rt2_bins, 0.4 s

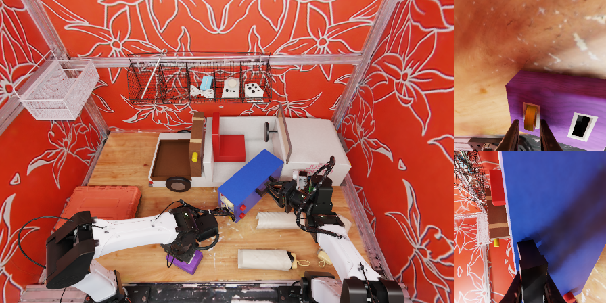R 303 -190 179, 62 73 -29, -20 -20 -96, 21. L 130 122 59, 9 27 -96, -44 -85 -28, 22. Camera -127 -54 874, 65 1 -76, 0 -100 -1

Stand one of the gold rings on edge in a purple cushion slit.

0 128 128 128 128 128 128 255 127 129 149 127 130 130 193
